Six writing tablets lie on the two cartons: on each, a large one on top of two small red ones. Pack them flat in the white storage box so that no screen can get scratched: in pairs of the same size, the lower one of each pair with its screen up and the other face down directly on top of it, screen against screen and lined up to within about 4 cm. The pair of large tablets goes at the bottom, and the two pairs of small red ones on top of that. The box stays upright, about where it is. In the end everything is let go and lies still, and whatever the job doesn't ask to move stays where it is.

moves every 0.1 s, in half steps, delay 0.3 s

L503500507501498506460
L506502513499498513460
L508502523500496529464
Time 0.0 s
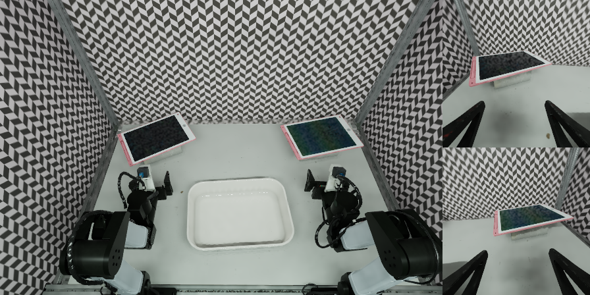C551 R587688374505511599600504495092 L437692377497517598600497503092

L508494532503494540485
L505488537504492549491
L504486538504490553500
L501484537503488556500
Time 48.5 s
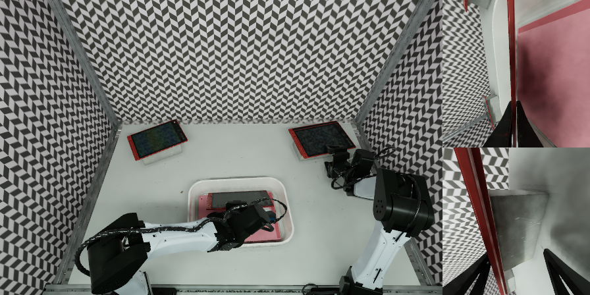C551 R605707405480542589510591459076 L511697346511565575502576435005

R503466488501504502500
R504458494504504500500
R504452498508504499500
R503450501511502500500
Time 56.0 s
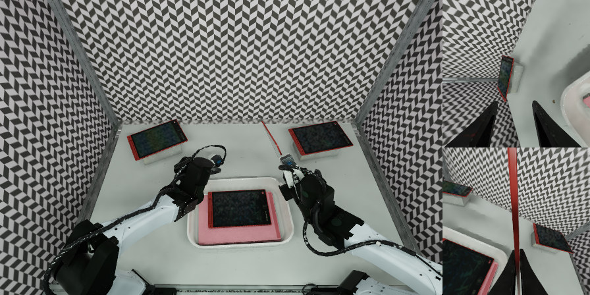C551 R547662363484529594588462527005 L467679377478547586542584465053

R460510474492498447496 L462516539523494503500
R460508474493496449496 L464516538525496502500
R460510474491494449496 L463516536525496502500
R461512471491494449496 L465516535527498501500
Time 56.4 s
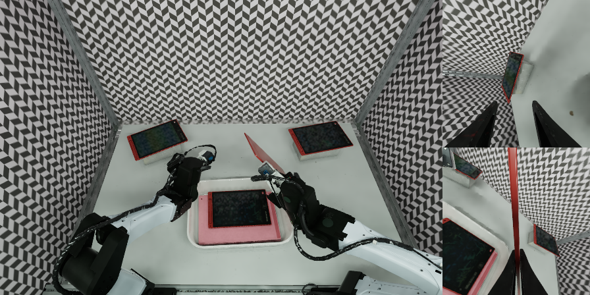C551 R538663357486537592573441535005 L460681384473538588543587476053

R461516471491492449496 L469516533527500501500
R460520470490490448496 L471516533527502501500
R461522471490488448496 L473518532527502501500
R461524471491488449496 L476520530526504499500
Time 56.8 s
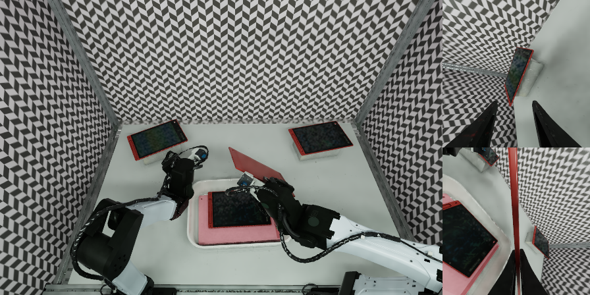C551 R529665352488545588552427544005 L452685390467528590543589488053

R463524471491486449496 L478522529525506498500
R465528472491484451496 L482524523521508493500
R469526474493484455496 L486522522518508492500
R478522481495488463496 L496514515514510492500
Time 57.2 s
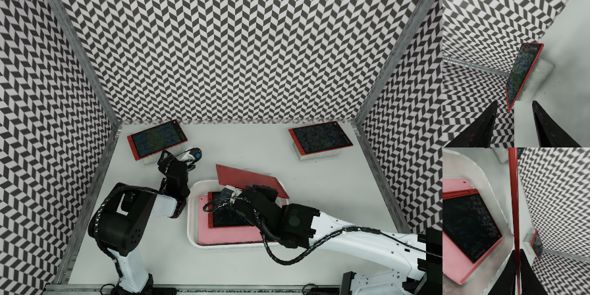C551 R520668346491554584528421554005 L446691396463519591543590498053

R483520486497494473496 L501510513510510493500
R484518489499498483497 L507504510508510494500
R484516489501500488496 L507504510508508494500
R485514491502502490497 L508510508506508495500
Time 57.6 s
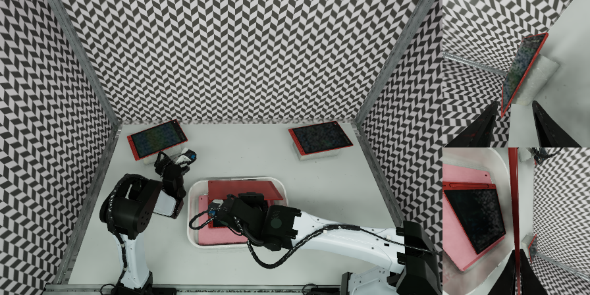C551 R514672342493560580505420560005 L442696400463515591545589503053

R485510496503504492497 L507512506505508496500
R486508498505504496497 L504512505503508497500
R487508499503506497496 L504510505503506497500
R488508499503506497497 L504510505503506497500
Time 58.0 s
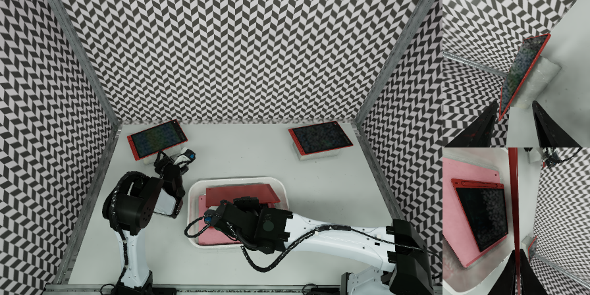C551 R511675339494562578497422562005 L441697401464514592546589505053

R491506500504506498497 L508510503503506497500
R495504502504506500496 L509508500501506497500
R499502503504508500497 L508506499501508497500
R500502504506508499497 L508504499501508497500
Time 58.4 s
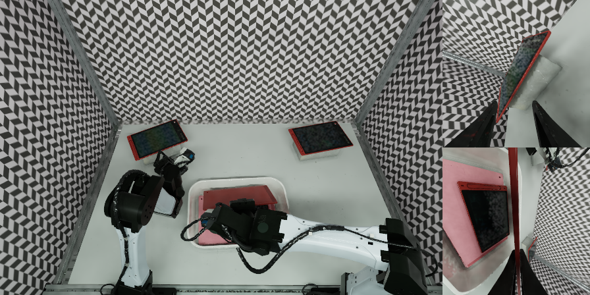C551 R509676338494563577495422563005 L440698402464513592547588505053

R500502504504508500497 L508504499501506497500
R498502505506508499496 L508504499502506499500
R500500504504506500496 L507504497
R500498504504506500497 L507506497
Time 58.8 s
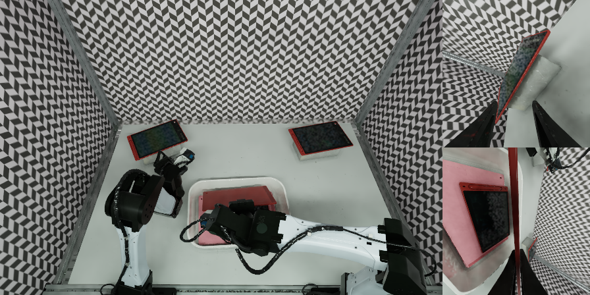C551 R509676338494563577495422563005 L441699402464513592547588505053

R502496504 L505508496
R501496502 L502508495
L500508496
L500506496
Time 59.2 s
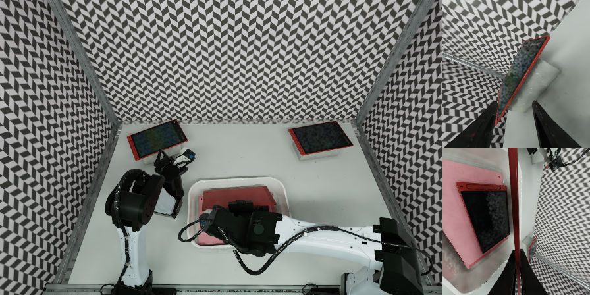C551 R509677338496562579497421562005 L441698403466512593548588506053

L501504497
hold
hold
hold
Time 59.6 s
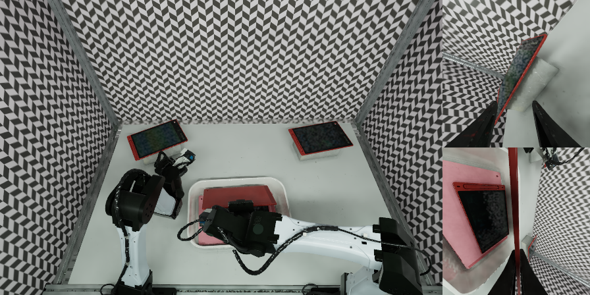C551 R509677338497561579498421561005 L441699402466513593548588505053

hold
R500512504 L496502511500508515485
R500522511497498499496 L492504521500516530485
R502544519496498500497 L487504534502518543491
R505566526493496499497 L482494543504518549500
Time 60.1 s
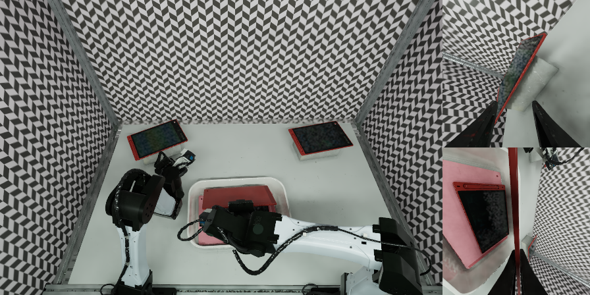C551 R509677338497561579498421561005 L441699402467513593547588505050

R505562522493496499497 L493478538509514535500
R501560522491496500497 L497468537508512534500
R493550518493494503496 L496468535508508532500
R493550518494494505497 L492476536506504532500
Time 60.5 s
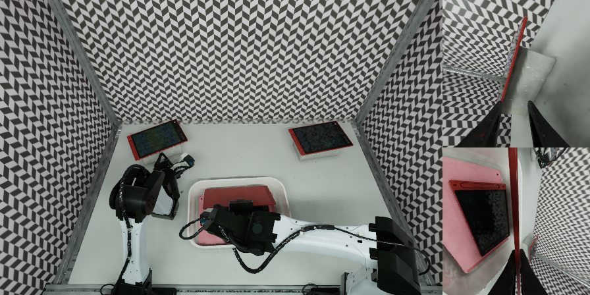C551 R510681341498561579497421561005 L438704405471511595531595499039

R499544513493494503497 L490484526504502524500
R498538510493494503497 L494488520503500521500
R495532509495494502497 L494484516502500519500
R498534510495496502496 L493482518503500516500
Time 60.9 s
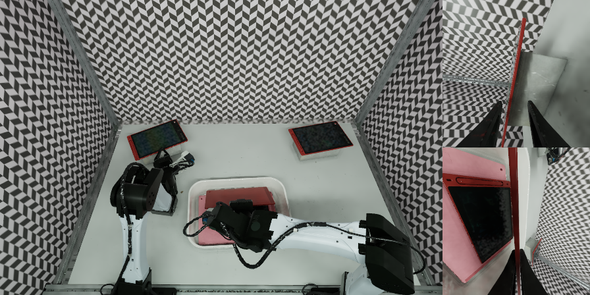C551 R510687344498563578497422563005 L438702410474504596517599500039

R500538509494496501496 L492484517503500516500
R501536508494496501496 L492488517502498514500
R501534508494496501497 L491490515502498514500
R501534506495496502496 L491488515501498513500
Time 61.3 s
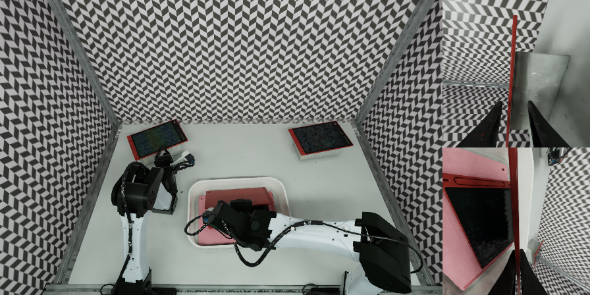C551 R510690345497563577497423563005 L437701411474503596508600499039

R501530506495496502497 L492486512502498510500
R501526502494496501497 L492486512503498507500
R500520500494496501497 L493488510
R500516500495496502497 L493488510
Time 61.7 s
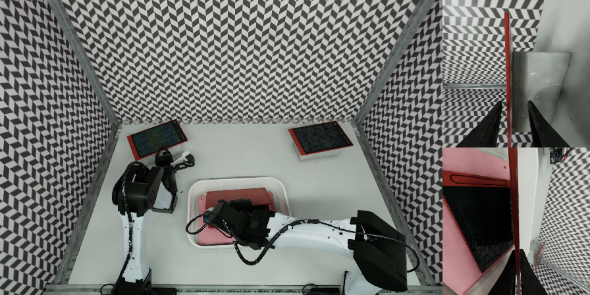C551 R510693346497564577497423564005 L437702412473502596502600498039

R502516499496496502497 L492488508
R502516499496496502497 L493488510
R502512499 L492490508
R500506500 L495494504
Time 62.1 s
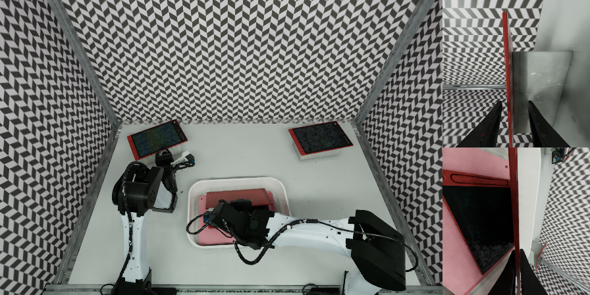C551 R510694347496564576497424564005 L437701413473502596499600498039

R502504499
R503504497
R503504497
R503504497
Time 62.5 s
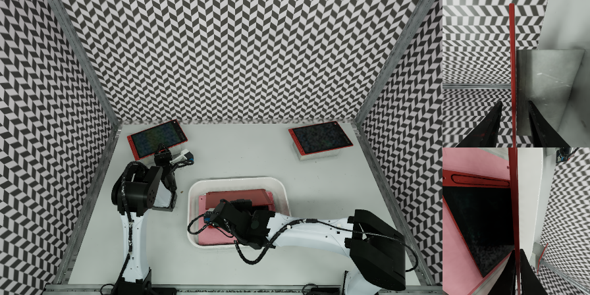C551 R510695347495565576497424565005 L436700414472500596499600500039

R505504496
R503502497
R505504496
R503502497
R503502497
R503502497
R505502498
R505502498
R504502498
R504502498
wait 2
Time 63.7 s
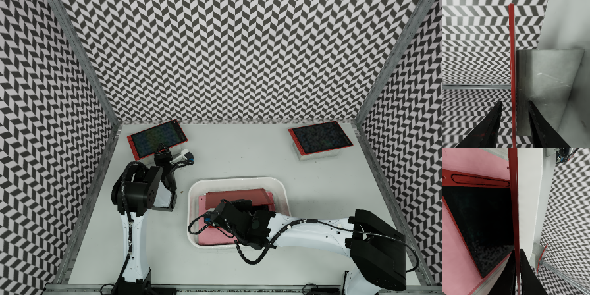C551 R510696347495565576497424565005 L436700414473500596499600500039

R499504503495500498540 L500500500500500500461
R496506506490500498540 L500500500500500500461
R494516505480502500538 L500500500500500500482
R485520506473502503512
R479530503468502506506
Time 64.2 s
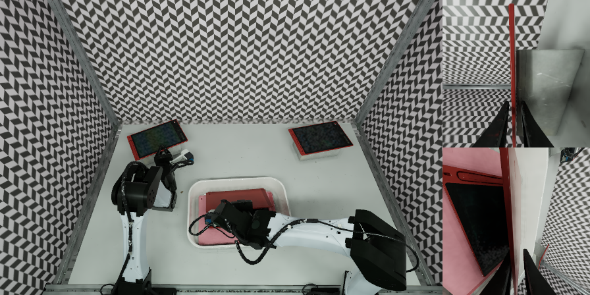C551 R511697346495568574495426567029 L436700414473500596499600500011

R481540496465502505500
R480544489467502504500 L502496499
R481544487469502503500 L502490499
R479532487471500504500 L504476494
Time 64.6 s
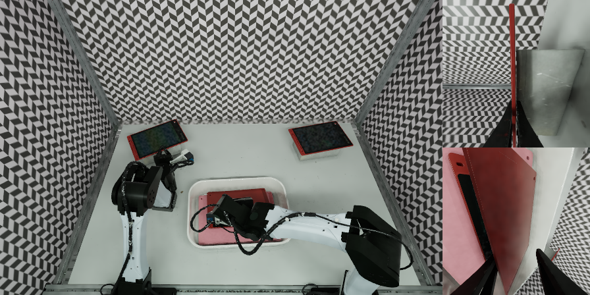C551 R512702345497579562494438578054 L436700414473500596499600500005

R478522490475500507500 L509462490
R478494490485502506500 L515446480
R477474488494502507500 L523432472
R478444499510500507500 L527422466
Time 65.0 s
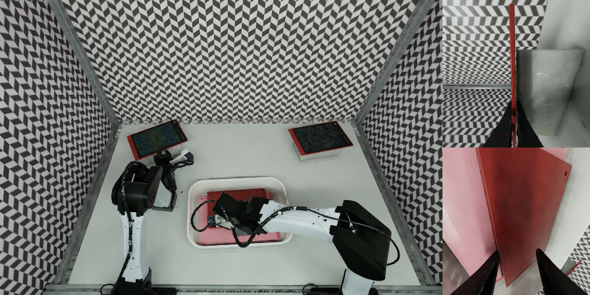C551 R513709342499589546493454589054 L436700414473500596499600499005

R481420511520500506500 L534420463505500498496
R491400524525504511500 L535424460505500498496
R505386535524510514500 L533430457505500496496
R521398543524524520500 L533436455502502495496
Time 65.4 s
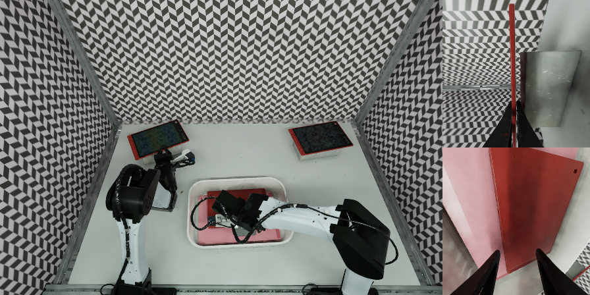C551 R514708339500592540494460592054 L439695410474503596499600496005

R534412546526534524500 L534442452501502493496
R543428549528542529500 L535444451499504492496
R548438549530544533500 L537448451496506491496
R551448550529546535500 L537454451493506490496
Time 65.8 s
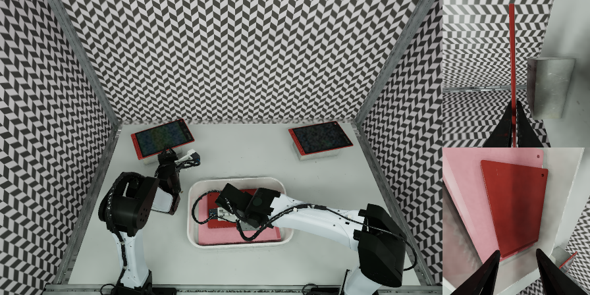C551 R516695341497589546501454589054 L445688404477505597499600495005

R545448557531546541500 L537458451491506489496
R542448560533544544500 L539466450489506490496
R541448563534542546500 L538472448487506490496
R541448563535542548500 L537476446487506490496
